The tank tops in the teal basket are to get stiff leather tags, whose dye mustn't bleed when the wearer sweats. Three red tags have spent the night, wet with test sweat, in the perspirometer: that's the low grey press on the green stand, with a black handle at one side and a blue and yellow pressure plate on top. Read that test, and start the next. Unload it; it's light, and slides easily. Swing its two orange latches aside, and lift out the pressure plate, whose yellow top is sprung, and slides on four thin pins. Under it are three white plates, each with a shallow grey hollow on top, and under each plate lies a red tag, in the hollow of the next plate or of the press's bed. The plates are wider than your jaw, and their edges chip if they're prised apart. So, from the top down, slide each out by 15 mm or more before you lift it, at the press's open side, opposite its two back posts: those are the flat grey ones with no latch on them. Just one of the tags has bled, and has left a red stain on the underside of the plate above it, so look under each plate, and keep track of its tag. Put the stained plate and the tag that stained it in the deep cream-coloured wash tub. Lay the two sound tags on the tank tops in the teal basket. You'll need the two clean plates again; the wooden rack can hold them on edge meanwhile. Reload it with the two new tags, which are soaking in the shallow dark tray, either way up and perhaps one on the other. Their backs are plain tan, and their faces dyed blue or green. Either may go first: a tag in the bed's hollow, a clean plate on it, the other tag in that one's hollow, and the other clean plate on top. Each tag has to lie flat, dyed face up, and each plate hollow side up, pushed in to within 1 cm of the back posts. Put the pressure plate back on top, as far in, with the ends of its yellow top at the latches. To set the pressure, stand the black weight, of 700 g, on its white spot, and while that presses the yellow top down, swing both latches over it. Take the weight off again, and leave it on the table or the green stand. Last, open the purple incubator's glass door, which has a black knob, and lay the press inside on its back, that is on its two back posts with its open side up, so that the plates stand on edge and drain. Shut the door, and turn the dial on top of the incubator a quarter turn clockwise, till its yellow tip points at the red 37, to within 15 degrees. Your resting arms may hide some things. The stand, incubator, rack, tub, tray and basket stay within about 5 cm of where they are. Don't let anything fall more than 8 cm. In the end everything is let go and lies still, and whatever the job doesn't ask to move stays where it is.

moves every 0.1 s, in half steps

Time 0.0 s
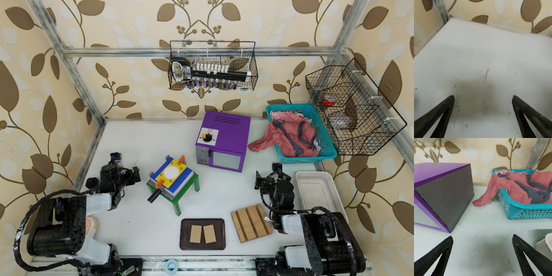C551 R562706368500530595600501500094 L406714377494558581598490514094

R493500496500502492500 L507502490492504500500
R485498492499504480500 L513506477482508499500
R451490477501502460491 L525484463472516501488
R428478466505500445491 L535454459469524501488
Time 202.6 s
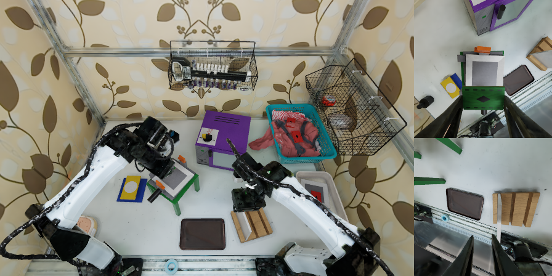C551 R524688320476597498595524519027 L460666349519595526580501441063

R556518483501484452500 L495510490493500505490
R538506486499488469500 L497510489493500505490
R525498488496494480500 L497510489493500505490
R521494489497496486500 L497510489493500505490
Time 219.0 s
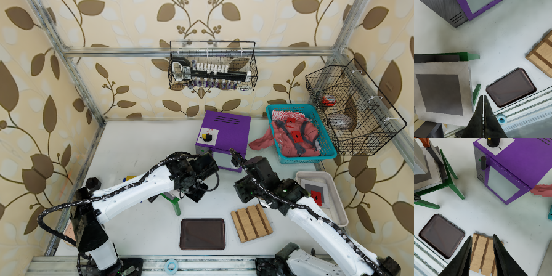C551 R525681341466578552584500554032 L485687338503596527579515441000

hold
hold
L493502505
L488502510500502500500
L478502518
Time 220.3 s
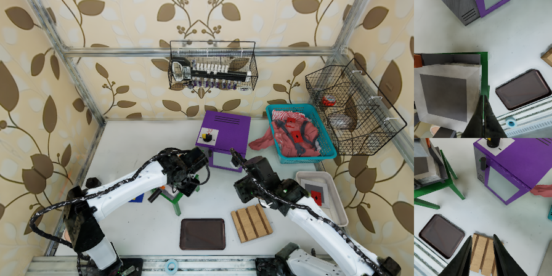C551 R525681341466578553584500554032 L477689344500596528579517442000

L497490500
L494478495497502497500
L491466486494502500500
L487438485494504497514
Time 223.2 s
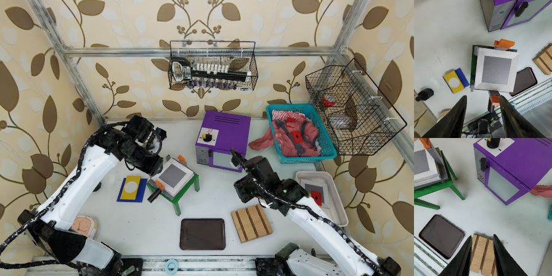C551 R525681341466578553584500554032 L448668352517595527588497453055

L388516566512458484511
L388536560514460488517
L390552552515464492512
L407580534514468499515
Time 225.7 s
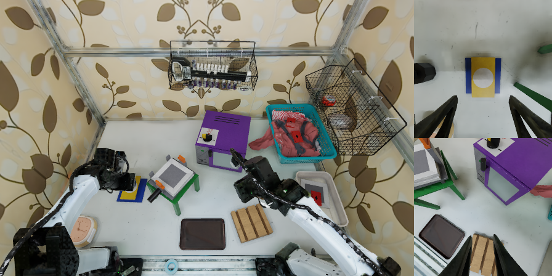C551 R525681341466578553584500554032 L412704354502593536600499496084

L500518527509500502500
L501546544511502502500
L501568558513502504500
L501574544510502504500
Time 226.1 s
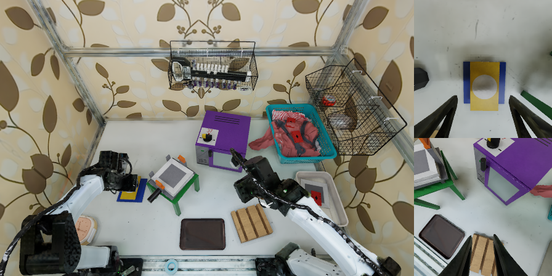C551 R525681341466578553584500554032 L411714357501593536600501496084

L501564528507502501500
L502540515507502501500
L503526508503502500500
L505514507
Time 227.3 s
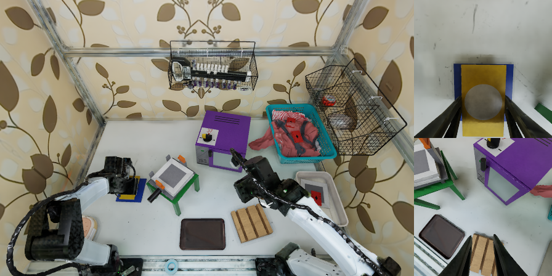C551 R525681341466578553584500554032 L411722359501593537600501496064

L503500500500502500487
L501500501500502500487
L503500500500502500487
L502490491497502500490
L503480481492502500490
L507448474486506498490
L511416470481508497490
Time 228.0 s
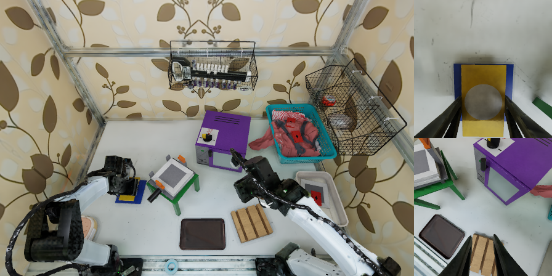C551 R525681341466578553584500554032 L411720356501595532600501495064

L521374484480516492490
L532348492481524488490
L541338494482528484490
L543344488481528482490
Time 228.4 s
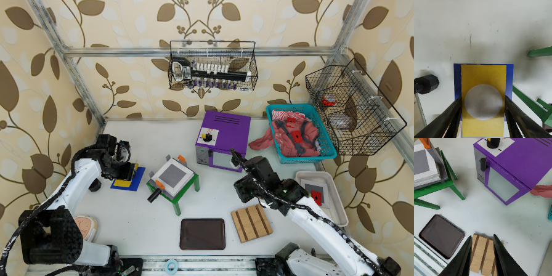C551 R525681341466578553584500554032 L415694362507595531599498485064

L550360481482526484490
L558366478485524484490
L581378471491526489490
L598388470497528494490
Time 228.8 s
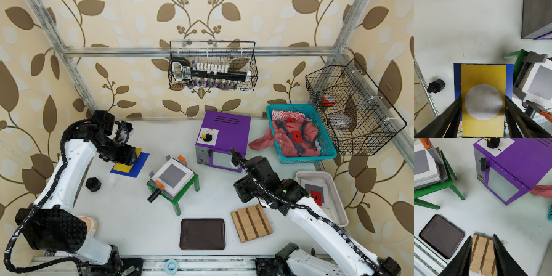C551 R525681341466578553584500554032 L425672364515594529596494472064

L619416462500530500490
L627438459503528506490
L631460457506526508490
L631468463510524509490
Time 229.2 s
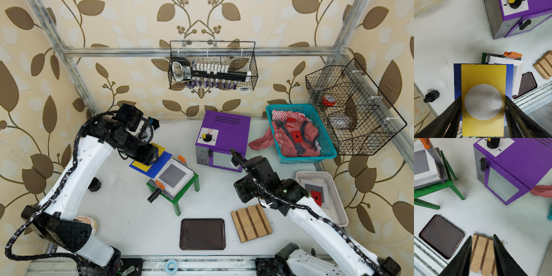C551 R525681341466578553584500554032 L449662358520594528586497450064

L612486472512520505490
L595498482513516501490
L551508495510506498490
L519516506507498498490
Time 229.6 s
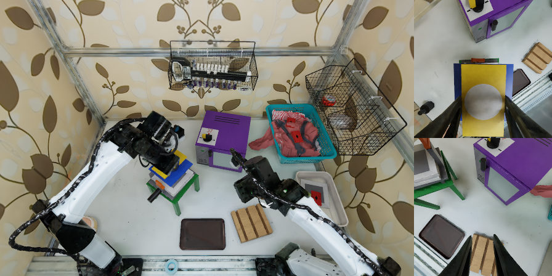C551 R525681341466578553584500554032 L465664352522594528579500438064

L498510509504494498490
L492496506504494498490
L495484506506496497490
L495482506506496497490
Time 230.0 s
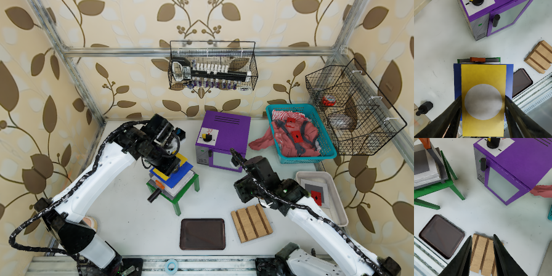C551 R525681341466578553584500554032 L465667352521594527579500439064

L495482506507496495490
L495482506506496497490
L495482506506496497490
L493484505506496497490
L496484504506496497490
L497484503506496497490
L499486501
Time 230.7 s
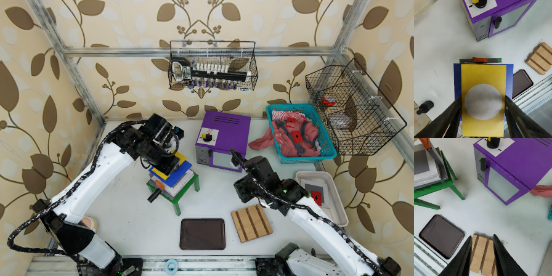C551 R525681341466578553584500554032 L464665352521594529580501440064

L501490501
L501496501
hold
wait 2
L510498512511502491490
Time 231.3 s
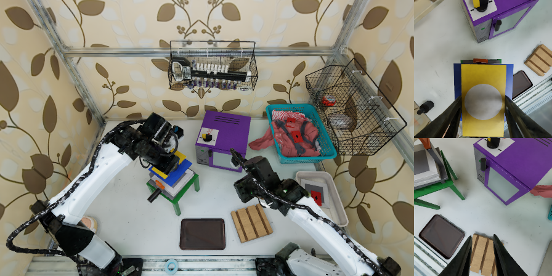C551 R525681341466578553584500554032 L464664353522593530580501440064

L518496525523502481490
L520502529533502473490
L520506529540502469490
L517512523541502467490
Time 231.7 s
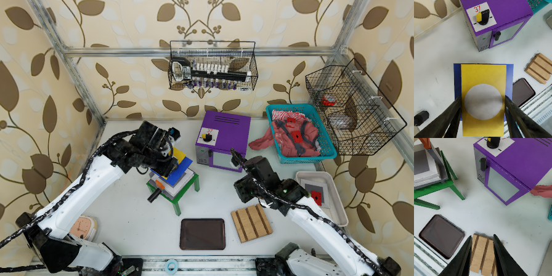C551 R525681341466578553584500554032 L464666354530585543581501441064

L515514516541502467490
L504520501531502475490
L497524489520502481490
L491530481500502497490
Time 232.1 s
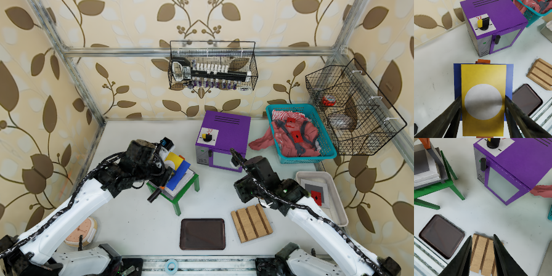C551 R525681341466578553584500554032 L462670352538575554581501442064

L486540477483502509490
L489548479468502520490
L489554479459502527490
L494554483455502532490
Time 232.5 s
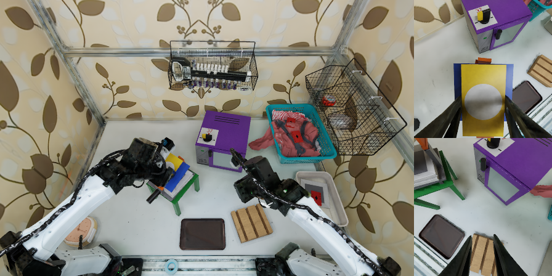C551 R525681341466578553584500554032 L461673351533581548581501442064

L495552485456502530490
L501546490460502526490
L506542497466502523490
L508538500475502515490
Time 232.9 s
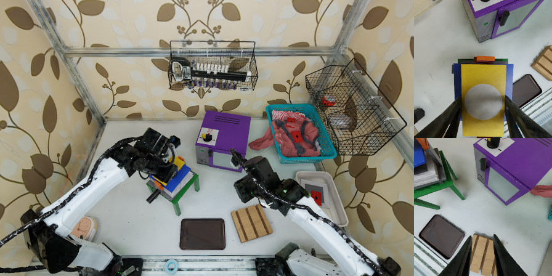C551 R525681341466578553584500554032 L462676353524590535581501442064

L508542500483502509490
L504544496488502508490
L504542493488502508490
L504542493488502508490
L504542493488502508490
L504542493486502506490
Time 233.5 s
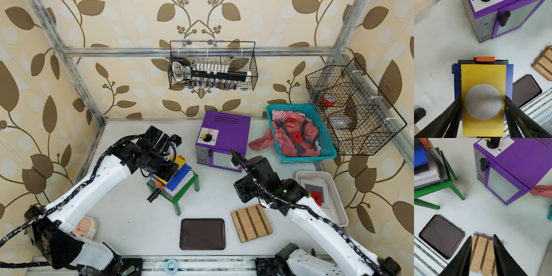C551 R525681341466578553584500554032 L463676354523591535581501442064

L504542493486502506490
L501540493486502506490
L500534492489502506490
L498522490492502503490
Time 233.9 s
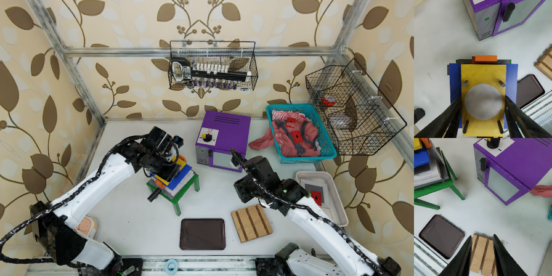C551 R525681341466578553584500554032 L463679355522592533581501442064

L498516490493502502490
L498516487493502502490
L498516487493502502490
L497516486492502503490
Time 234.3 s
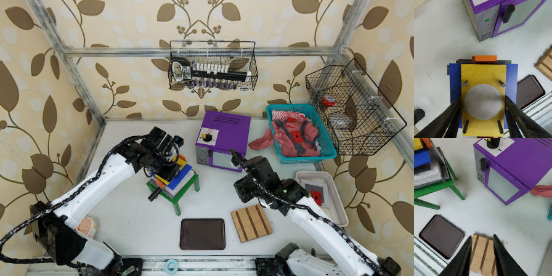C551 R525681341466578553584500554033 L463679355522592533581502442064

L497514486492502503490
L497514486492502503490
L497514486492502503490
L497514486492502503490
L497514486492502503490
L497514486493502502490
L500508489497502500490
L502500491501502496490
L504492490507502493490
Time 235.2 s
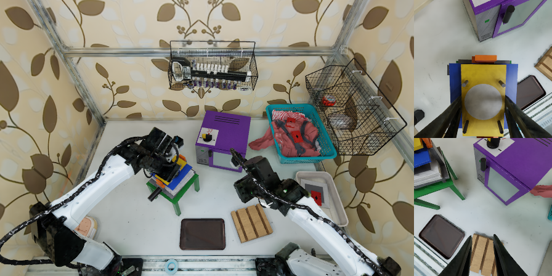C551 R525681341466578553584500554033 L463679355522591535581502442064

L505486488509502490490
L505478486511502488490
L506470484514502485490
L506470481509502487490
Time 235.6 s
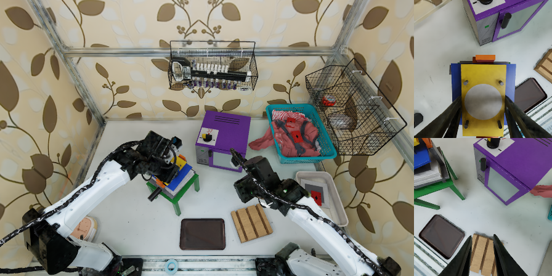C551 R525681341466578553584500554033 L463678355526588541582503442064

L503476479507504490490
L505484480501504493490
L505488483500504494490
L502476491503500494490
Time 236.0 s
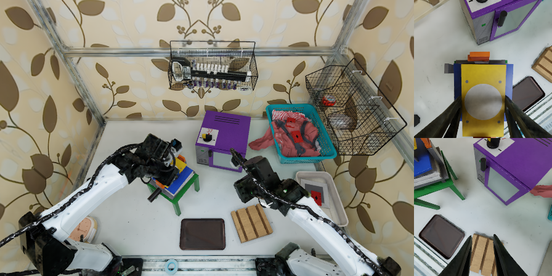C551 R525681341466578553584500554033 L464679352527588539581501441064

L500474494505500494490
L500474494505500494490
L500474494505500494490
L500474494504500496490
L501476496504500496490
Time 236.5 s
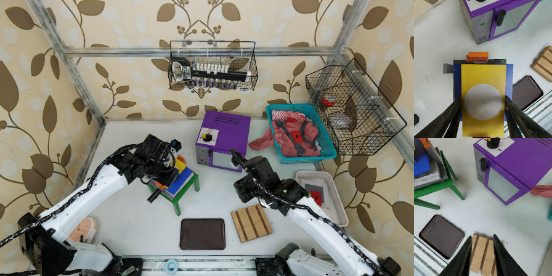C551 R525681341466578553584500554033 L464679351528588538581500441064

L500476500507500495490
L500476506507500495490
L502480510507500495490
L503486511
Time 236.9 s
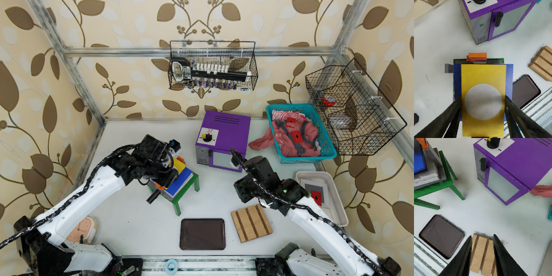C551 R525681341466578553584500554033 L463677350529587539580500441064

L503490511
L505490510
L505492510
L503496508
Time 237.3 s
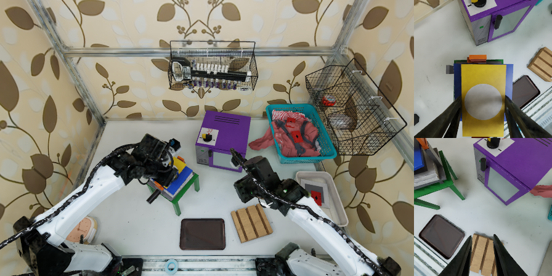C551 R525681341466578553584500554033 L464676351530587540580500441064

L503498506
L503500506
L503500506
L502500504
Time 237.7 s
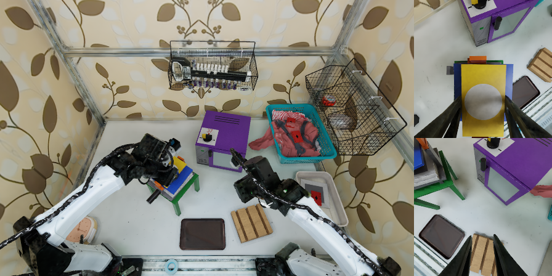C551 R525681341466578553584500554033 L464676351530586540580500441064

L502500504
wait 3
L496502499500498503490
L493504496
L488502495499496501490
L485502492
L488504492
L488502492
L488508492
L488512492497496503490
L488516492496496504490
L490520493495496506490
L490522493495496506490
L490526493492496506490
L490526493492496506490
L491526492492498506490
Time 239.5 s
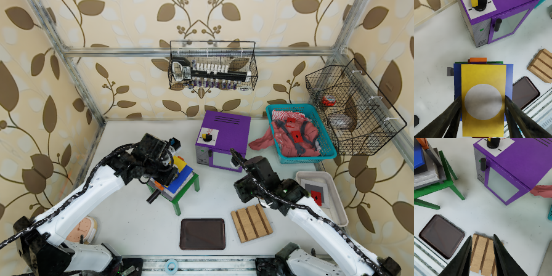C551 R525681341466578553584500554033 L464675351530586541580500441064

L490524493493496505490
L488524492495496506490
L488524492495496506490
L491522492493496505490
L490522491492498506490
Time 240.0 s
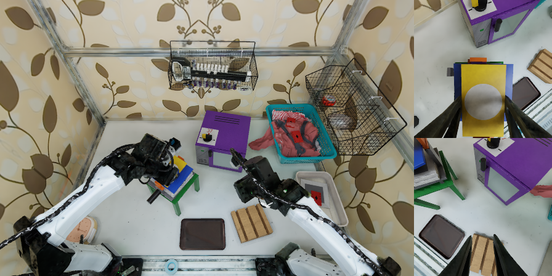C551 R525681341466578553584500554033 L464676352531586541580500441064

L490522491492498506490
L490520491492498506490
L490520491492498506490
L490518491492498506490
